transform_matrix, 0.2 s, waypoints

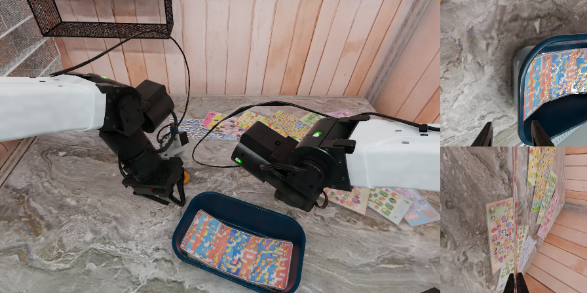R 276 -169 141, 65 -39 -65, 57 -32 76, 2. L 241 92 101, -10 -38 -92, -35 -85 39, 34. Camera -48 25 534, 71 -5 -70, -3 -100 4
right matrix: 0.505 0.566 0.651 0.276 0.863 -0.316 -0.395 -0.169 -0.018 0.761 -0.648 0.141; gripper: 0.002
left matrix: 0.931 -0.351 -0.096 0.241 -0.360 -0.850 -0.384 0.092 0.054 0.392 -0.918 0.101; gripper: 0.034

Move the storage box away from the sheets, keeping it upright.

right matrix: 0.508 0.563 0.652 0.277 0.861 -0.318 -0.396 -0.169 -0.016 0.763 -0.647 0.140; gripper: 0.000
left matrix: 0.930 -0.334 -0.154 0.229 -0.368 -0.848 -0.381 0.092 -0.003 0.411 -0.912 0.103
